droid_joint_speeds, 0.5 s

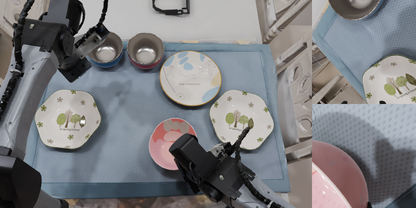R joints 46 52 30 -47 6 105, 143 -104 64, 30 17 -94, -81 -47 -35, 3. L joints -10 97 93 -68 -9 39, 375 192 201, 34 10 -94, -68 -66 -32, 30. Camera -1 0 850, 38 -3 -92, -1 -100 3

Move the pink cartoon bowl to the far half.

[-0.08, 0.60, 0.45, 0.18, -0.03, -0.08, 1.00, 0.00, 0.00, 0.00, 0.00, 0.00, 0.00, 0.68]
